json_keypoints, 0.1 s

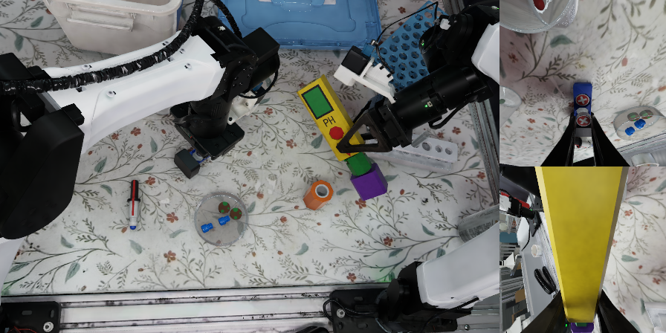R 248 -222 126, -18 68 -71, 67 -45 -60, 35. L 271 -3 42, -6 7 -100, -76 -65 0, 20. Camera -1 3 694, 34 -12 -93, -4 -99 11
{"right": {"points": [270.4, -303.4, 211.7, 230.0, -209.7, 142.8, 266.5, -234.1, 110.0]}, "left": {"points": [278.1, -10.7, 162.0, 255.4, -15.8, 42.6, 285.6, 10.2, 42.4]}}

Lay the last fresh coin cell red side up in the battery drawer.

{"right": {"points": [270.2, -303.4, 211.7, 241.6, -217.4, 132.5, 254.9, -226.3, 120.5]}, "left": {"points": [277.2, -9.8, 160.7, 261.7, -7.5, 41.3, 276.8, 5.6, 41.3]}}
